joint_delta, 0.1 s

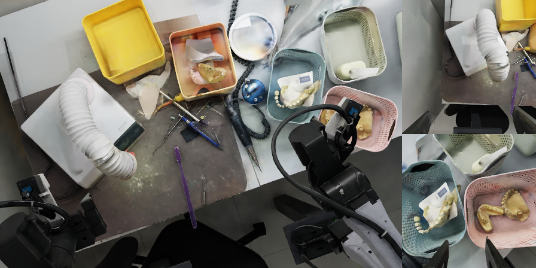R joints 13 61 43 -47 29 54, 253 -253 129, 49 -38 -79, -70 -71 -10, 40. L joints 13 76 99 -86 7 10, 268 274 305, 47 -1 -88, 3 -100 2, 92. Camera 270 16 1163, 5 -2 -100, -34 -94 0

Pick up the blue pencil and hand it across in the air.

R579503489522522486491
